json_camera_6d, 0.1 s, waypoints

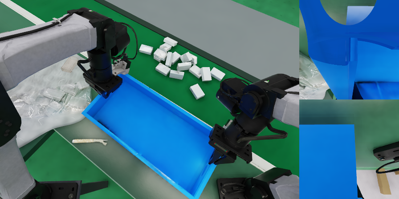R 177 171 452, -34 77 53, 81 53 -24, 4. L -149 -16 546, -13 58 81, 81 53 -25, 4. Camera 557, 1 -42 -91
{"right": {"position": [0.177, 0.171, 0.452], "rotation": [0.470, -0.352, 0.810, 0.813, 0.528, -0.243], "gripper": 0.004}, "left": {"position": [-0.149, -0.016, 0.546], "rotation": [0.571, -0.621, 0.536, 0.811, 0.529, -0.251], "gripper": 0.004}}

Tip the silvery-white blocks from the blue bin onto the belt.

{"right": {"position": [0.177, 0.175, 0.466], "rotation": [0.485, -0.364, 0.795, 0.808, 0.534, -0.248], "gripper": 0.000}, "left": {"position": [-0.151, -0.011, 0.557], "rotation": [0.576, -0.618, 0.534, 0.806, 0.536, -0.249], "gripper": 0.000}}
